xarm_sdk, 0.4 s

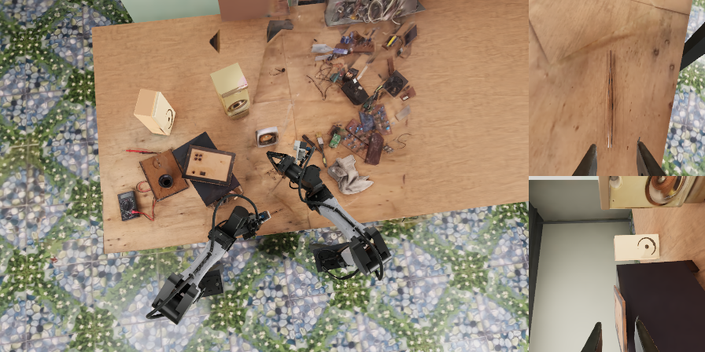R 429 -83 249, 76 64 -12, -10 -7 -99, 23. L 215 7 67, 12 -63 -77, -98 -21 2, 28. Camera 157 -2 1307, 19 -4 -98, -20 -98 0
right.set_servo_cartesian([429.2, -83.4, 248.5, -96.7, 0.6, -50.0])
right.set_gripper_position(217)
left.set_servo_cartesian([215.5, 7.1, 66.5, 178.4, -40.0, -76.5])
left.set_gripper_position(264)

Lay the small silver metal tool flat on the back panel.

right.set_servo_cartesian([429.2, -83.4, 248.2, -96.8, 0.6, -50.0])
right.set_gripper_position(222)
left.set_servo_cartesian([222.2, 0.2, 73.2, 179.4, -40.9, -76.8])
left.set_gripper_position(274)
